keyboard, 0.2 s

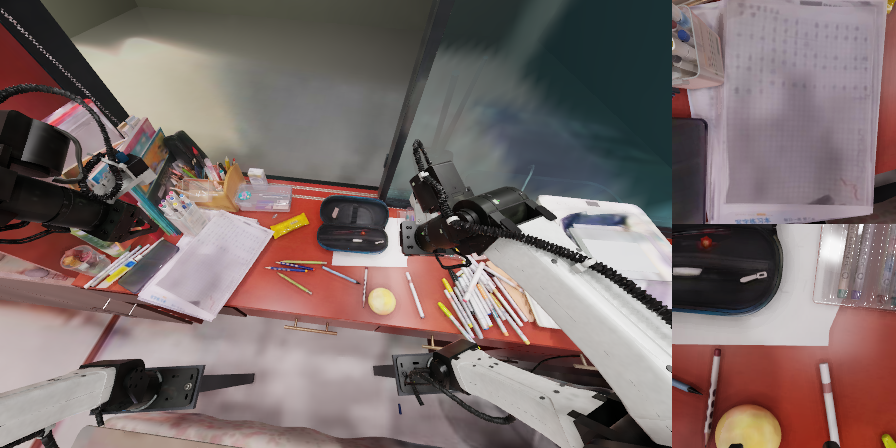R 193 447 244, 0 94 34, 100 0 0, 33. L -371 387 245, 16 92 36, 93 -1 -38, 31. Camera 637, 3 83 55, 100 -4 0

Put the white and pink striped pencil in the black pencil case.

R> a16 f19 s2 k1 e1 x1 L> d13 f7 w1 e4 x1
